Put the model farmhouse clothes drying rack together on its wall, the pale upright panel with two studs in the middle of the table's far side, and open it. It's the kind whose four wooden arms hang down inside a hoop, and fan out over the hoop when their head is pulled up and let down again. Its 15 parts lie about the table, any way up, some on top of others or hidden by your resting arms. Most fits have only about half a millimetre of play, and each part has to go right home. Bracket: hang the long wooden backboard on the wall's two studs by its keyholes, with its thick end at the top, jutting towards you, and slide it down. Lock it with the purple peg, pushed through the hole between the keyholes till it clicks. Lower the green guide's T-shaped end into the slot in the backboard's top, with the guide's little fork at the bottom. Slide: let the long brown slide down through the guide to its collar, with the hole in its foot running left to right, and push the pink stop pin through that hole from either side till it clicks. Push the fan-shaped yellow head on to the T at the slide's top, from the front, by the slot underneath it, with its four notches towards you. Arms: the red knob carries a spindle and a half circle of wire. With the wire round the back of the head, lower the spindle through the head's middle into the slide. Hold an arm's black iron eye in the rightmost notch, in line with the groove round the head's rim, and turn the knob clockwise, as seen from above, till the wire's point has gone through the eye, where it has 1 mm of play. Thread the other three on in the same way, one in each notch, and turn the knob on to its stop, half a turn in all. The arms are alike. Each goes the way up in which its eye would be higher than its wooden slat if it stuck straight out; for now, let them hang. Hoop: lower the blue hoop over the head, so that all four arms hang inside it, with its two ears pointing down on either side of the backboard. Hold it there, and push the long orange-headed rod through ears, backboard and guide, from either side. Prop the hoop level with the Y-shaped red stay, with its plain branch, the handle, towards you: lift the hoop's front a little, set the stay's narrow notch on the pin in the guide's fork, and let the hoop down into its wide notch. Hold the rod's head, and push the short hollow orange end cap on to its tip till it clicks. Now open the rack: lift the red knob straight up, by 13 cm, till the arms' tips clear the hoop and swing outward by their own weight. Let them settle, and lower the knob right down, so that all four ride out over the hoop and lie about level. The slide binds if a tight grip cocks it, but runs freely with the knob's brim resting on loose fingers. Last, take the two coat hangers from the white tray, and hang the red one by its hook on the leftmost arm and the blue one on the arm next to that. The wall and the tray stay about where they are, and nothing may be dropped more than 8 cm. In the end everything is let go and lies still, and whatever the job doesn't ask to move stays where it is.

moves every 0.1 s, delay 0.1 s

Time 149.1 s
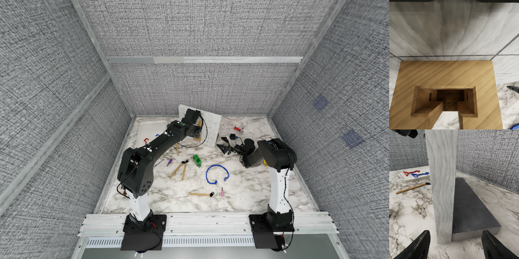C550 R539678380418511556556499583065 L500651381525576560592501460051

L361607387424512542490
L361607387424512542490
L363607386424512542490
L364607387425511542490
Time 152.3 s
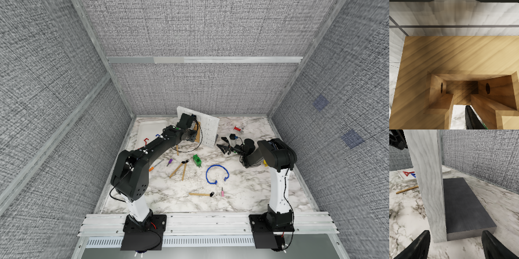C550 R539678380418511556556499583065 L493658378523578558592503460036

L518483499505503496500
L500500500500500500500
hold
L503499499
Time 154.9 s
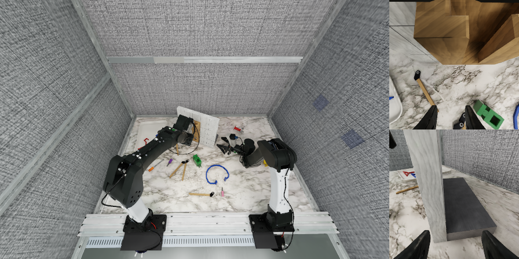C550 R539678380418511556556499583065 L488656369521582553591503459036

L488470495506496499500
L490477501506495499500
L492482506506495499500
L493483508506495499500
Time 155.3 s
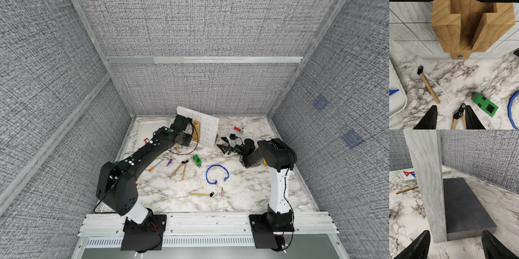C550 R539678380418511556556499583065 L487652365522582553591503458036

L493483508507495499500
L493483509507495499500
L494483509507496498500
L495484508506496498500
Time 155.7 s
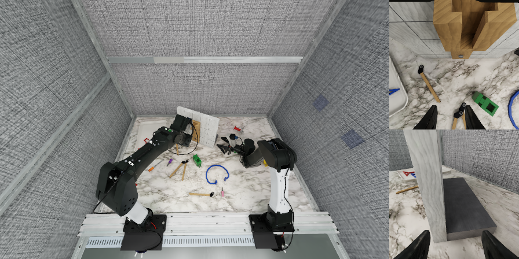C550 R539678380418511556556499583065 L486651365521582554591503459036

L497489507505497499500
L498494506503498499500
L499497504
L499499503
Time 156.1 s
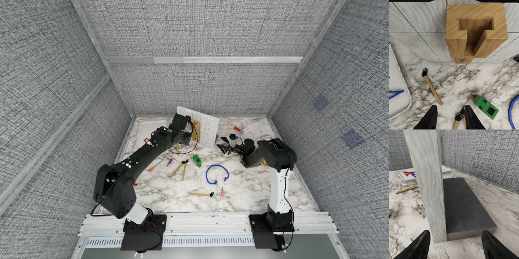C550 R539678380418511556556499583065 L486648366521579557592504461036

L499499502
hold
hold
hold
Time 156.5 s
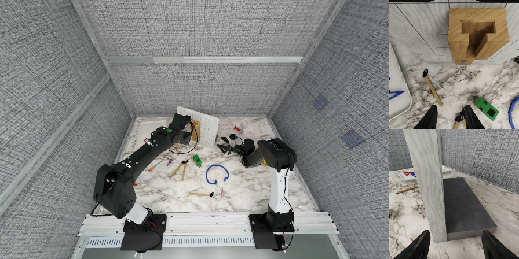C550 R539678380418511556556499583065 L486648367521579558592504461036

hold
hold
hold
L501500499
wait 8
R505490490497508501460 L506499516511502494470
R509480480495516501460 L510499532522504489470
R510470466492521500460 L506512536526505487487
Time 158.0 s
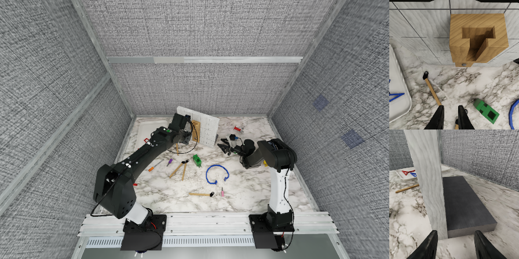C550 R540680378420513558559502581036 L486648368523576561592503461011

R510458463494524500480 L501521535527505487500
R510465468493528498491 L500521533527505488500
R510480472489531495500 L501519533528505488500
R505491481486533492500 L502520532527505489500
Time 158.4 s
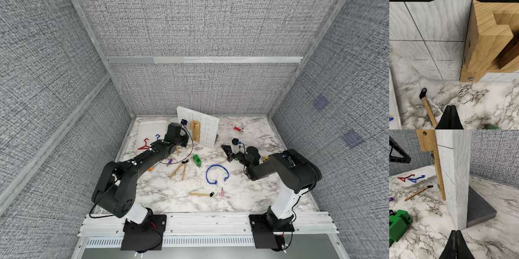C550 R539666362434519573575505566001 L484659377533557576592501460002

R503496485486534490505 L501524528525505490500
R498494491488535489505 L500522524523505490500
R495490496491535489500 L499519521522505491500
R487485507497532494500 L499520518518504492500
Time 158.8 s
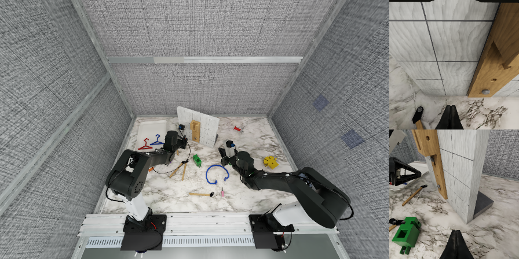C550 R531662355456531584589502546001 L483671385539540583591499458002

R483483513502529498500 L498524515515504494500
R486502523504524501500 L500522513510503496500
R489519528505519502500 L502520511506502498500
R496529531505516503500 L504508511505502499500
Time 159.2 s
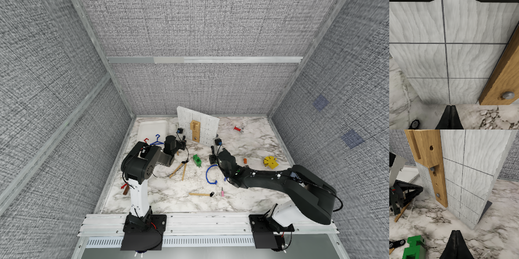C550 R523661358472532591595498530001 L482679389541532585590499457002

R496525533508513506500 L506498512506502499500
R495515533509510508500 L504498507504502499500
R495511532509508508500 L503503503
R501503530508506507500 L501509499
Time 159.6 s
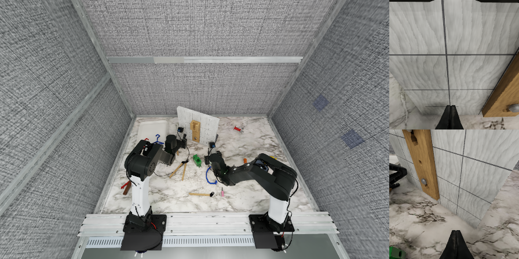C550 R521678365482533593598495520001 L483677392543527586590499456002

R504498528507505506500 L501511499
R506491523506504506500 L500510499
R504488519505503505500 L500511499
R501488513504502504500 L500509499
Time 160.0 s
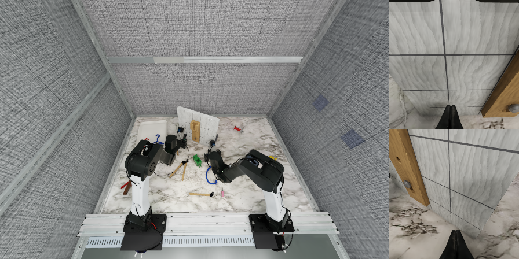C550 R523681372487529595599497515001 L484679392543527586589499455002

R499490509504501503500 L500505499
R499492507503500503500
R499493506503500502500
R500493506502500502500
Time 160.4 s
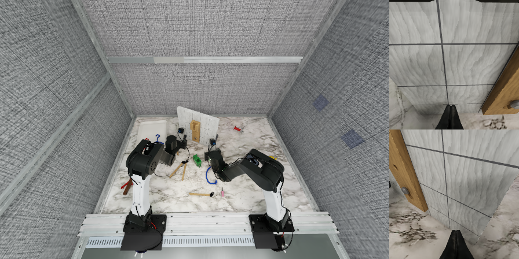C550 R523680373487528595599498514001 L484680392544527586589499455002

R500494506502500502500
R500494505 L499502499
R499495504 L499502499
R499498502 L499502499
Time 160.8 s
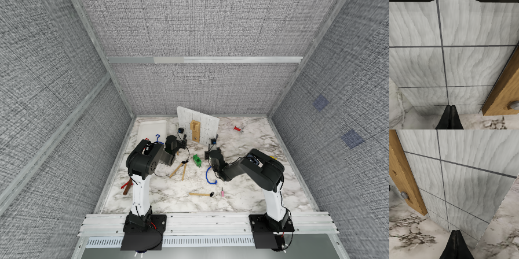C550 R523679374486526596599499514001 L484679392544527586589500455002

L500502499
L500502499
L500502499
L500502499
L500502499
R501500502 L501502501
R502500504 L502501503
R503500505 L503501505
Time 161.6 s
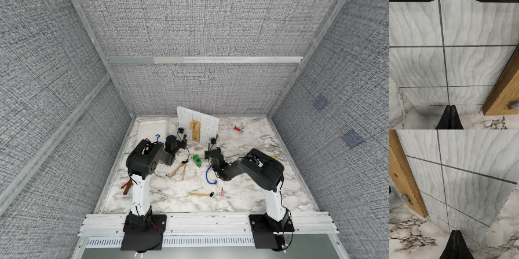C550 R523678375486526596599500514001 L483680392543527586589500455002

R503501506 L503501507
R502501505 L505499508
R502501505 L505498508
R503500506 L506498506
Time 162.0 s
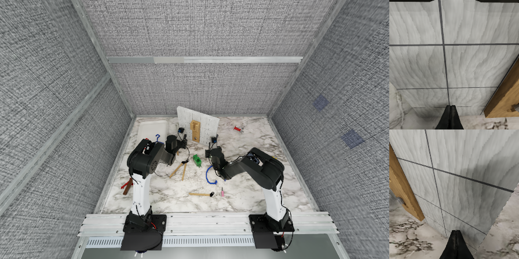C550 R524679377486526596599500515001 L484680394543527586589500455002

R506500507 L505499505500499500500
R509500509 L506500504
R512499511 L507500504500497500500
R516499513 L509498504
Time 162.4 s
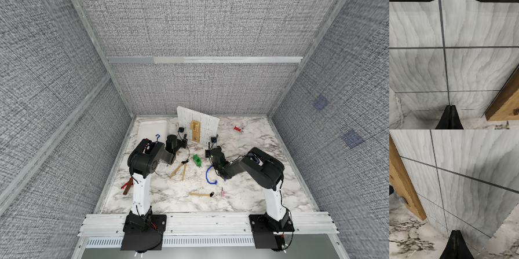C550 R523679377483526595598500518001 L484680394543527586589500455002

R519499515501504499500 L511497504
R523498518501505499500 L512496504500497499500
R526497521502506499500 L514496505
R530497523502507500500 L515496505
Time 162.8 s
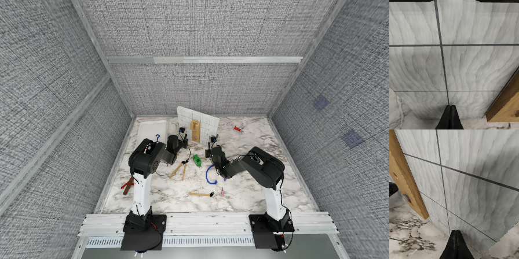C550 R522680378478527594597500523001 L485681395540528587591501458002

R532496525502508500500 L516496505500498499500
R534495526502509500500 L517496505
R535495527502510499500 L517496505500498498500
R535495526502511499500 L517496504
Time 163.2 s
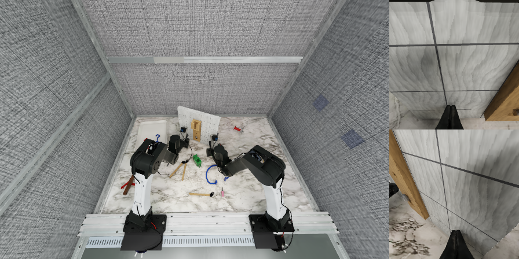C550 R524680381475527593597501526001 L486681395538528588592501460002

R534495526502511499500 L516496504
R533495523502511499500 L514496503500499499500
R531495521502512499500 L511495503
R530495519502512499500 L510495503
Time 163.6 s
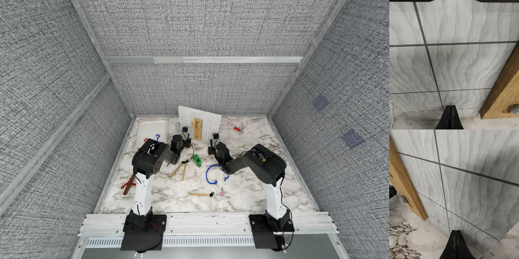C550 R526680384474528592596501527001 L489681396537528589592501461002

R529495518502512499500 L508496503
R529495518502512499500 L507495503
R529495518502512499500 L507495503
R529495518502512499500 L507495503
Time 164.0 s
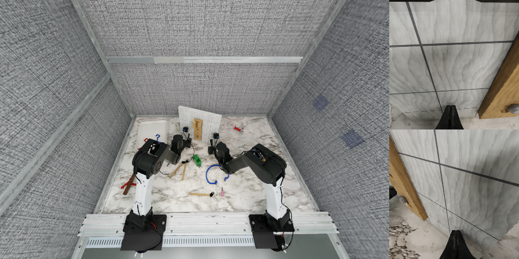C550 R526680384474528592596501527001 L489681396537528589592501461002

R529495517502512499500 L507495503
R528496516502512499500 L505495503
R527496515502512499500 L504495502
R525496513502512499500 L504496502
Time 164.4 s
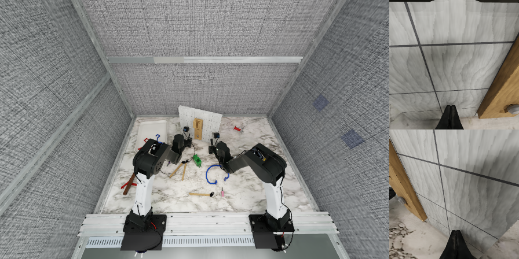C550 R527680385474527593596501526001 L490681396536529589593500463002

R524496512502511499500 L503496501
R524496511502511499500 L502496501
R522496510502511499500 L502496501
R522496509502510499500 L501496500
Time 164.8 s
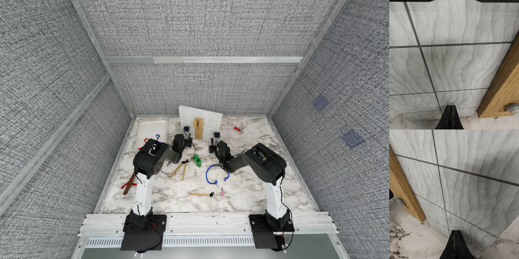C550 R528680386475527593597501525001 L491681396536529589593500462002

R521497508502510499500 L501496500
R520497508502510499500 L500497500
R519497507502510499500 L499497500
R518496507502509499500 L499498500
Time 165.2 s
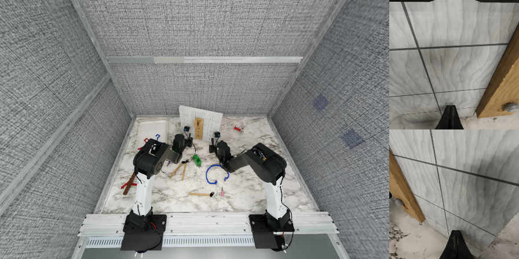C550 R528680386476527593597501525001 L491680396537529589592500462002

R519497507502509499500 L499498500
R519497507502509499500 L499498500
R519497507502509499500 L499498500
R519497507502509499500 L499498500
R518497507502509499500 L499498500
R518496507502509499500
R518497507502509499500
R517497506502509499500
R516497505502508499500 L497502500
R514497505502508500500 L497503499
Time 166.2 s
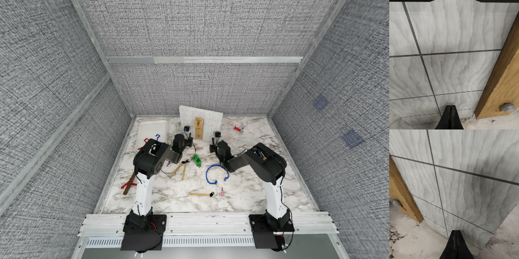C550 R530680387478527594597500523001 L492679397538526589592500461002

R513497504501507500500 L497504499
R512497504501506500500 L497505499
R510497503501505500500 L497506499
R509497503501505500500 L498506498
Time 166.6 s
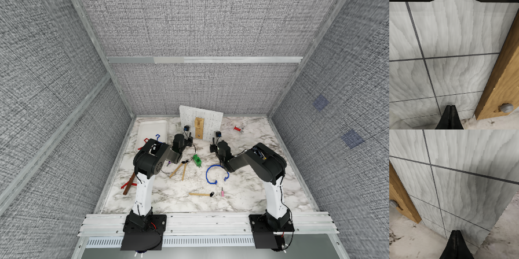C550 R530680387479527594598500521001 L492678397538525589592500461002

R510497503501505500500 L498506498
R510497503501505500500 L498506498
R509497503501505500500 L498506498
R509497503501505500500 L498506498
R509497503501505500500 L499505498
R509497503501505500500 L499503499
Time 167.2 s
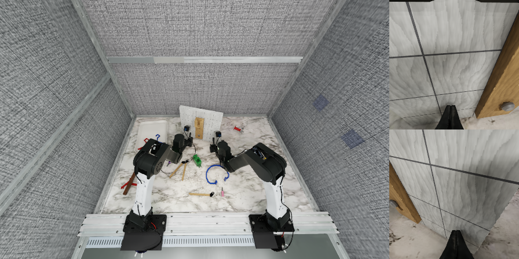C550 R531680387479527594598500521001 L492679397538527589592500461002

R509497503501505500500
R509497503501505500500
R509497503501505500500
R509497503501505500500
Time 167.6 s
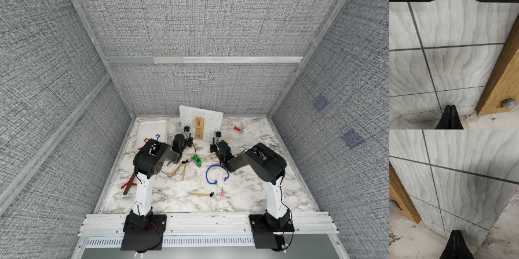C550 R531680387480527594598500521001 L491680396537528589592500461002

R509497503501505500500
R509497503501505500500 L502500500501502499500
R509497503501505500500 L504501499501505499500
R509497503501504500500 L508504498502510499500
R509497503501504500500 L511507497502514499500
R509497503501504500500 L513509498503516499500
R508497503501504500500 L514512497503518499500
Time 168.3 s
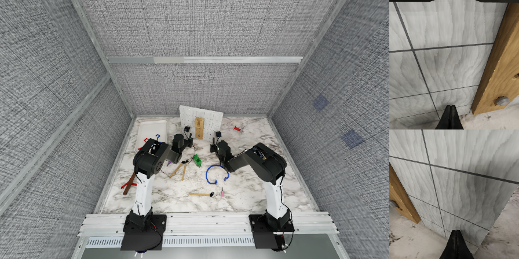C550 R531680387480527594598500521001 L493680396543527586589499455002

R508497503501504500500 L515510498503517499500
R508497503501504500500 L516504499504516499500
R509497504501504500500 L516497503505513498500
R510497504501504500500 L516495504506510498500
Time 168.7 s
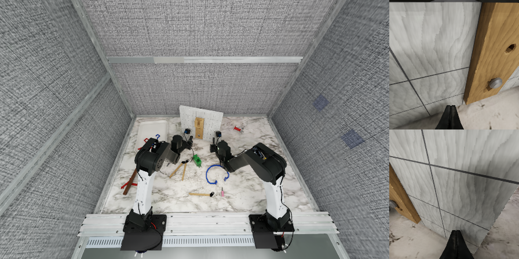C550 R531680387480527594598500521001 L495685394554528579583498444002

R511497506501504500500 L514496504505506499500
R511497508501504500500 L512498504504503499500
R512497510501504500500 L513498504503501499500
R512497511501503500505 L515497505503500499500
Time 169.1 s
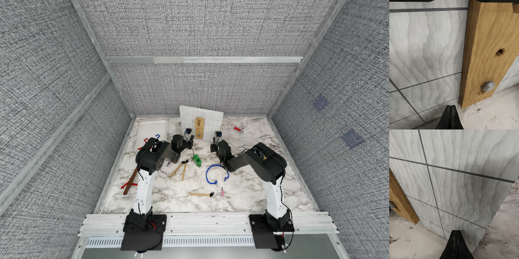C550 R532679388481527595598500519001 L497685394558527577580499440002

R511497512501502500505 L516498504503500499500
R509497511 L515499505503499499500
R506498511 L512501506502498499500
R503498511 L511500507502497499500
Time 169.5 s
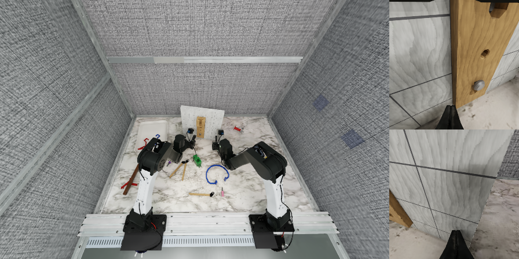C550 R537679392486526596599499515001 L501684395557526578581500441002

R501498510 L512499507502497499500
R499498510500496500500 L512499507501497498500
R497499509499495500500 L512501507501497498500
R496499509499495500500 L512503506500497499500
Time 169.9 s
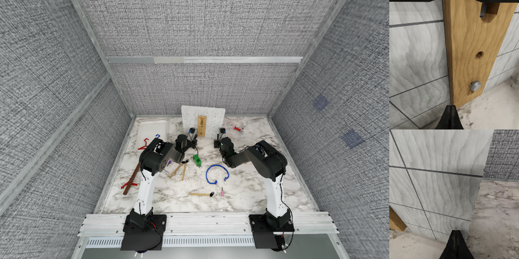C550 R540679395488525596599499513001 L503683396555524580582501443002

R494499509499494501500 L511504506500496499500
R493500509499494501500 L512504506500496499500
R491500508499493501500 L511505506499497499500
R490500507499493501500 L510505506499497499500
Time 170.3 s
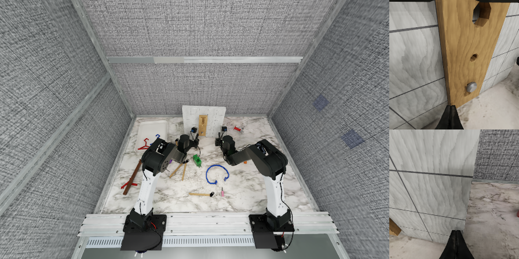C550 R543679399489525596599499512001 L506683397552524582584501446002

R488500506499492500500 L509506506
R486500505499492500500 L509506505499498499500
R484501503499492501500 L508506504
R483501501499492501500 L507507503
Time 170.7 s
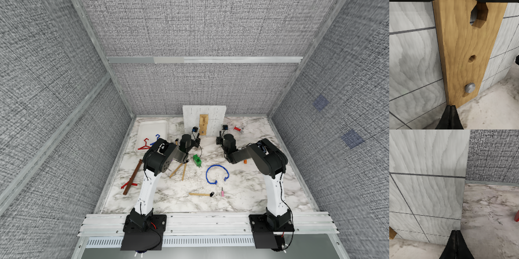C550 R545678401490525596599499511001 L507682398550524583586500448002

R482501499499491501500 L506506503
R482501498499491501500 L506506503
R480501498499491501500 L506506503
R478502496499490501500 L506505503
